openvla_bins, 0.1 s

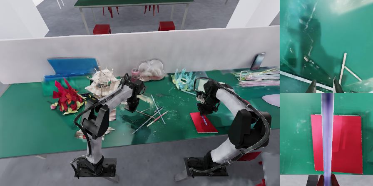R 403 138 816, 3 64 77, 99 -13 7, 7. L -48 114 851, -2 58 81, 36 -76 54, 21. Camera 825, -1 -63 -78

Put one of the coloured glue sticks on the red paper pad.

132 130 130 127 127 126 5 136 127 130 126 131 128 59
